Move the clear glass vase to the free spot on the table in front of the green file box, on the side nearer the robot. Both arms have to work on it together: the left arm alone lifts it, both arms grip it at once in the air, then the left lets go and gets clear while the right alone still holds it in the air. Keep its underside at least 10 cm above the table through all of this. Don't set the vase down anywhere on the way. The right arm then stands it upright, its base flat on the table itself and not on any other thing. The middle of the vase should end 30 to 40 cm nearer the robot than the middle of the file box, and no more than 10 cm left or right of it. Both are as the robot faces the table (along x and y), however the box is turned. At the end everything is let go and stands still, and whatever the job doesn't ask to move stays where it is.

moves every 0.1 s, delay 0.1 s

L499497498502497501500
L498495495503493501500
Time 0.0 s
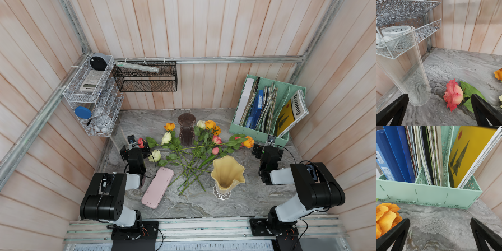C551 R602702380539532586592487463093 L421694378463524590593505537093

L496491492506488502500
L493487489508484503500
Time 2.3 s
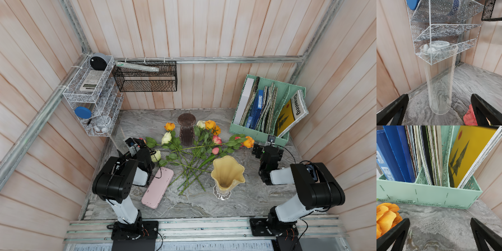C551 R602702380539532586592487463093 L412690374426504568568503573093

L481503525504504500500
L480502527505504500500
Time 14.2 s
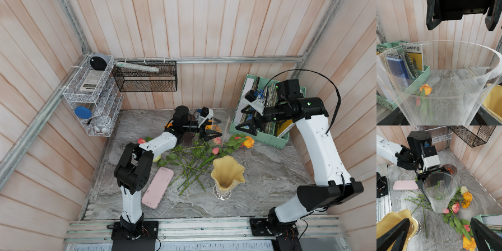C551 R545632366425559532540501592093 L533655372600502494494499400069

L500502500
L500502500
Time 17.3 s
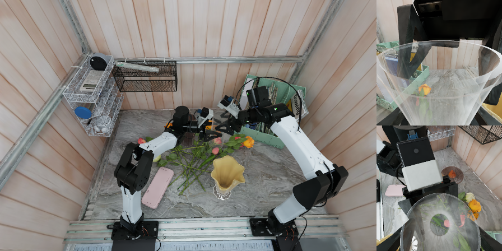C551 R527645373426560531539502592075 L533655372600502493493498400069

R499499502501500500504
R499499502
R499499502
R499499502
R499499502
R499499502
R499499502
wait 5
L501499499500500500524
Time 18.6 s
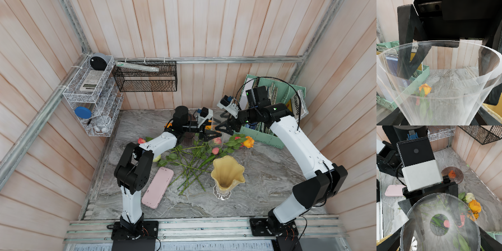C551 R527645373426559530539502592075 L532655372600502493493498400069

L501499499500500500524
R501496500 L500500499500501501515
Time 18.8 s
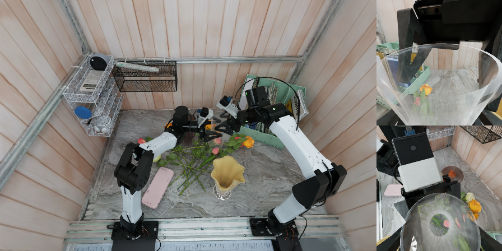C551 R526647374426561530539502592075 L533655372600502494494499400084

R504489497503501503500 L498502499
R504486496503500503500 L497503500
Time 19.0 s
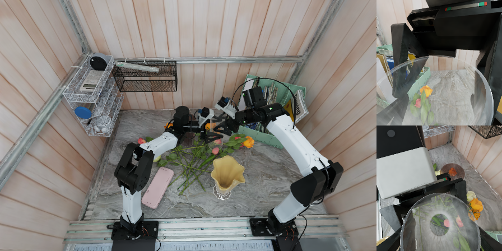C551 R525649374427562529539503592075 L533654372600501494494500400092

R504486496503500503500 L497505499498501502500
R502486495503500503500 L483504501
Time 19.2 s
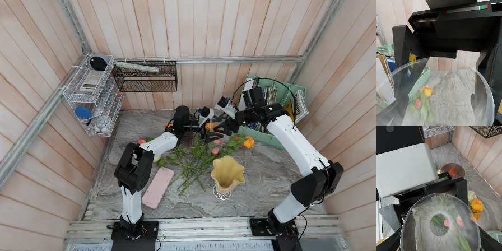C551 R526649374427562529539503592075 L533654372600502494494500400092

R501487495503499503500 L469503501
R500491497502499503500 L468502500
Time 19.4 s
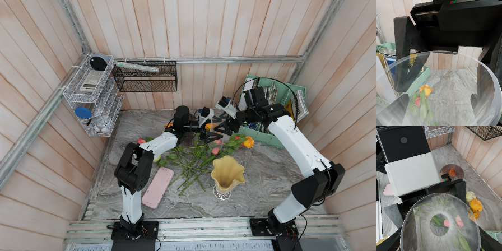C551 R526647374427561531540502592075 L532655372600502494494499400092

R499496499 L461501499
R498501501 L461502495
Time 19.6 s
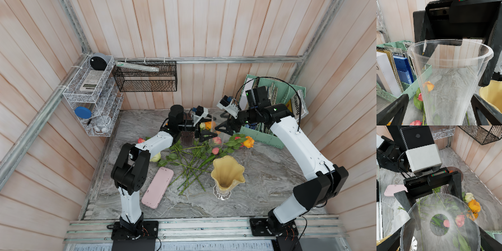C551 R526645373426560531540501592075 L526654374600502496496499400092

R498503501 L460504494499503500500
R498503502 L465504495499503500500
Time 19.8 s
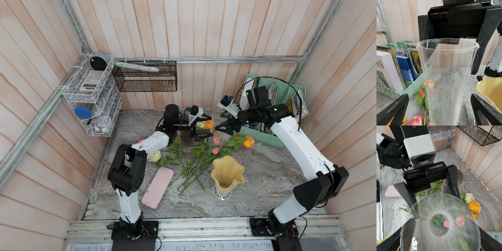C551 R526645373426559531539501592075 L520654375600502496496499400092

R499503502 L471503494499504500500
R499502502 L476503492499504500500
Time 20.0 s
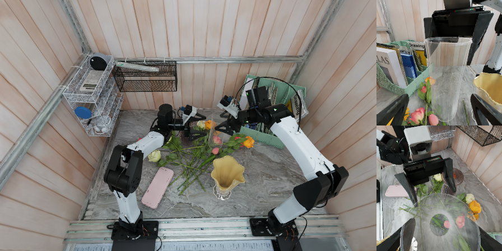C551 R526645373425559531539501592075 L515654375600502496496499400092

R499503502 L478503492499504500500
R500503501 L481504492499503500500
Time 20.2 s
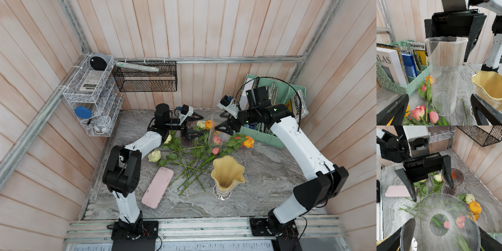C551 R526645373425559531539501592075 L511654375600502496496499400092

R500503501 L484504493499503500500
R500503501 L486505493499503501500
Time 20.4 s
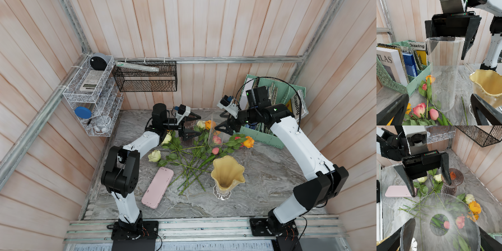C551 R526645373425558531539501592075 L509654375600502495495499400092

R500503501 L487504494
R500503501 L487503494
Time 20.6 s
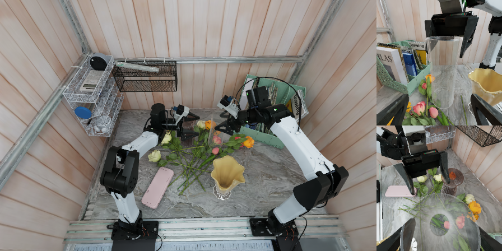C551 R526645373425558531539501592075 L507654375600502495495499400092

R500502501 L487502494
R500502501 L489502494
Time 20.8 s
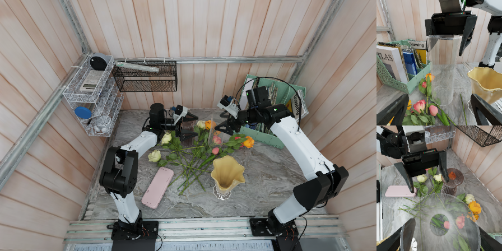C551 R526645373425558531539501592075 L506654375600502495495499400092

R500502501 L492502494
L495502494
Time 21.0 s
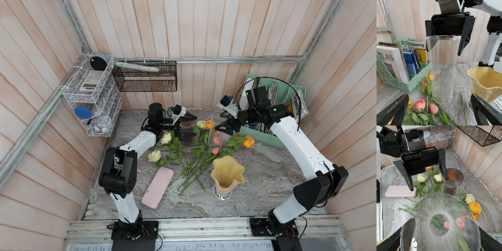C551 R526645373425559531539501592075 L504654375600502495495499400092

L496502494
L496502494
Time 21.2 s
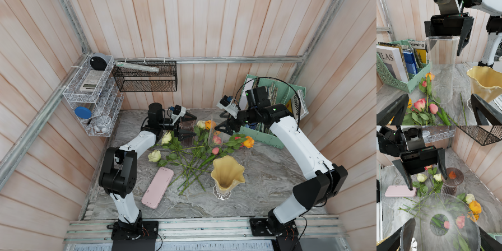C551 R526645373425559531539501592075 L504654375600502494494499400092

L496502495
L497503497
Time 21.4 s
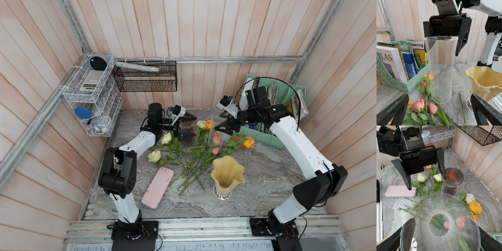C551 R526645373425559531539501592075 L504654374600502493493499400092

L499503499
L500502500
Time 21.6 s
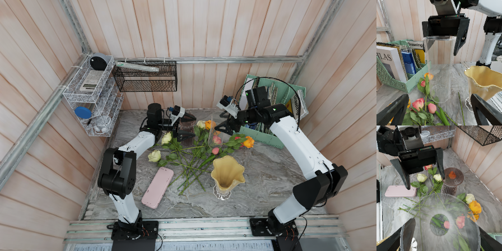C551 R526645373425559531539501592075 L503654374600502493493499400092

hold
hold
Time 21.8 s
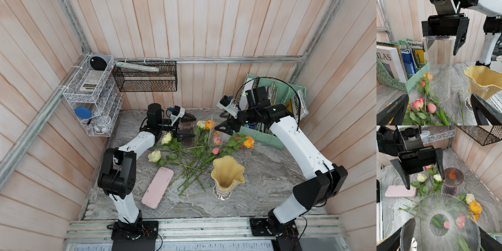C551 R526645373425559531539501592075 L503654374600502493493499400092

R510499499500504499500
R520499498500509499500
R534499496500515499500
R544495493501520499500
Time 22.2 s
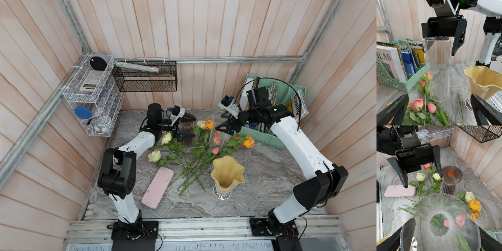C551 R529647374426560532542504591075 L503654374600502493493499400092

R534488494504516500500
R535485496506517500500
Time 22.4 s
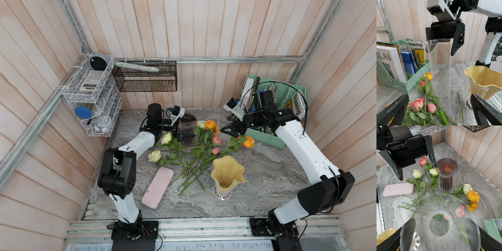C551 R535648372430561537550506586075 L503654374600502493493499400092

R538489497505519499500
R536494497503518499500
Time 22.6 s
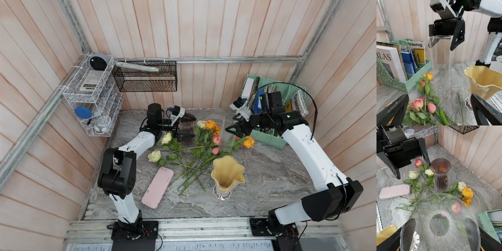C551 R540646371432560543556504583075 L503654374600502493493499400092

R541495496503520498500
R544494495504521498500
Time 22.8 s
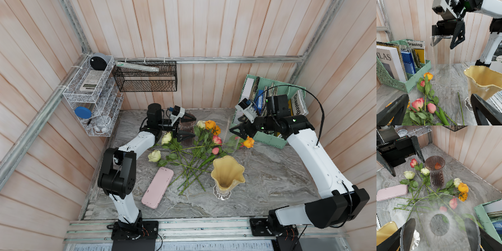C551 R545646370436560548562505578075 L503654374600502493493499400092

R539495495503519498500
R542495494503520498500
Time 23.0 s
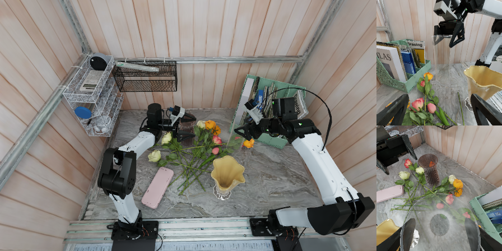C551 R551646369440560553569505572075 L503654374600502493493499400092

R543496494503521498500
R539499493502519497500
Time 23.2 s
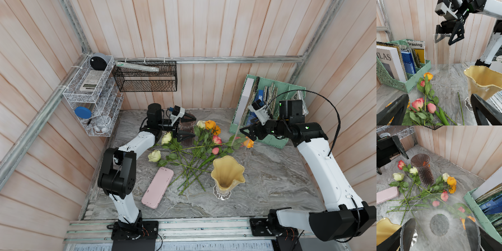C551 R557646368445560559575504566075 L503654374600502493493499400092

R541499492502521497500
R544499490502522497500
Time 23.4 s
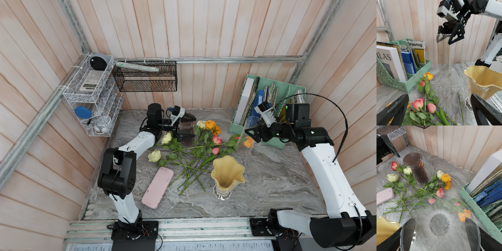C551 R563646367451560563581504559075 L503654374600502493493499400092

R540502490502520497500
R542502489502521497500
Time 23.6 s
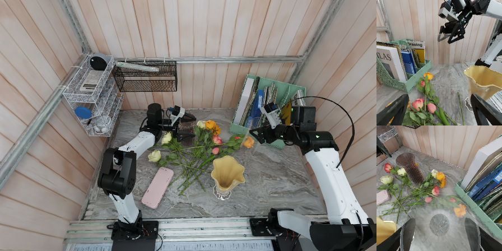C551 R569646366457560568586504551075 L503654374600502493493499400092

R543504488501522497500
R539504489501519497500
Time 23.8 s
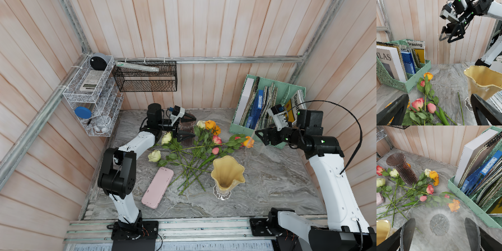C551 R575647364463559572590503543075 L503654374600502493493499400092

R541506488501521497500
R543508486501522497500
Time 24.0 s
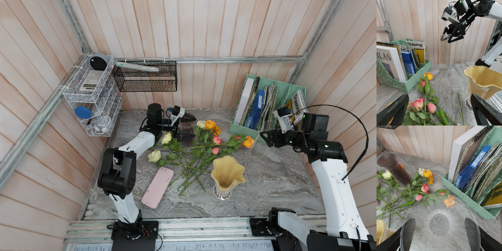C551 R580647362470559575594503535075 L503654374600502493493499400092

R538508487500520497500
R540508487501521497500
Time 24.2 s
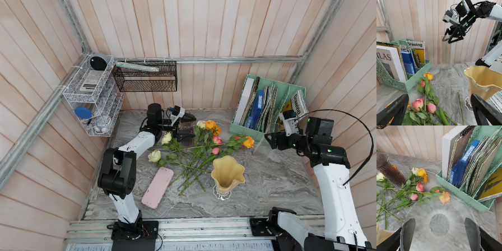C551 R586649360477560577597504526075 L503654374600502493493499400092

R541510486501521497500
R537511487501519497500
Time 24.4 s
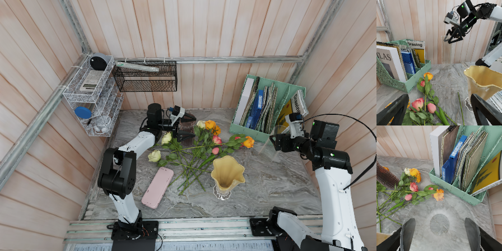C551 R591651358484561578598504517075 L503654374600502493493499400092

R538513487502520496500
R538516487502521495500
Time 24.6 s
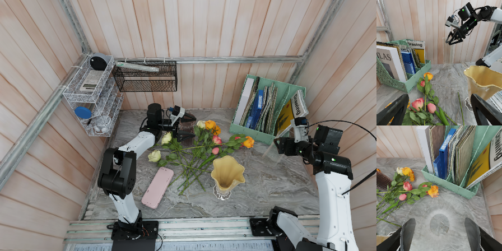C551 R596654355491562578600505508075 L503654374600502493493499400092

R533514489503519495500
R533517490503521495500
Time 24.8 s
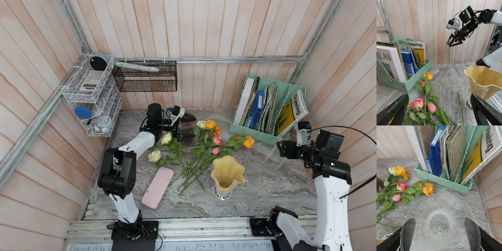C551 R600658353497562578600505500075 L503654374600502493493499400092

R534519492504523495500
R531517494504521495500
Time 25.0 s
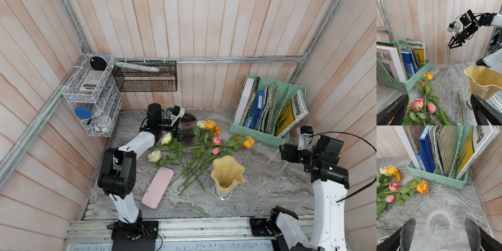C551 R603662350503563578600505492075 L503654374600502493493499400092

R530521495503522494500
R529522496504524494500
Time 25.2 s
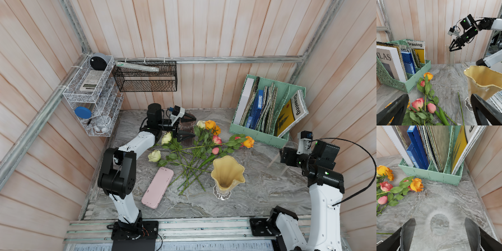C551 R606668349509564576599505484075 L503654374600502493493499400092

R525514498505521493500
R521512499505516494500
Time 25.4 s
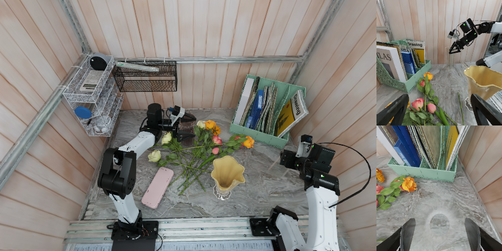C551 R608674347516565574597504475075 L503654374600502493493499400092

R519507502506512493500
R518508503507510493500
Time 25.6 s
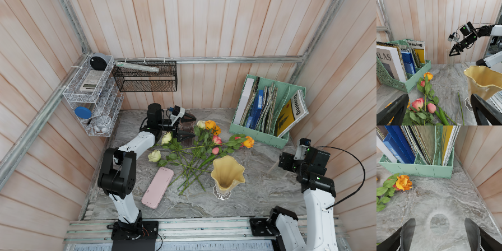C551 R609677347519565573596504471075 L503654374600502493493499400092

R516503503506509493500
R515500503505508493500
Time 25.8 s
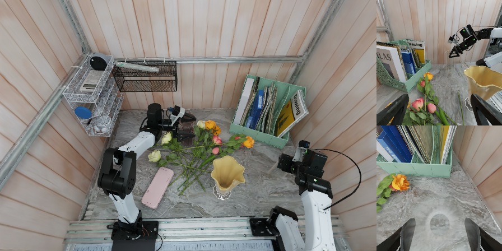C551 R610681347521565573595504469075 L503654374600502493493499400092

R514497504506507493500
R513498504506506493500
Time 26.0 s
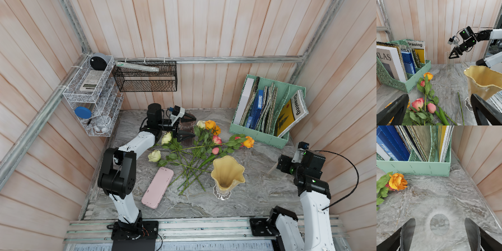C551 R610683347522565573595504468075 L503654374600502493493499400092

R512500503505506494500
R511500501503506495500
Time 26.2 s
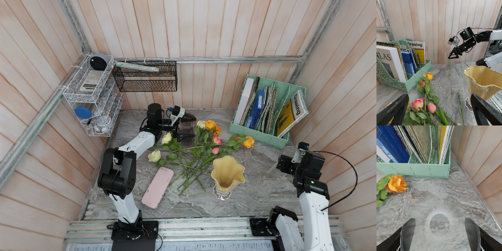C551 R610683347523563575595504468075 L503654374600502493493499400092

R511503500501506495500
R510506499501505495500
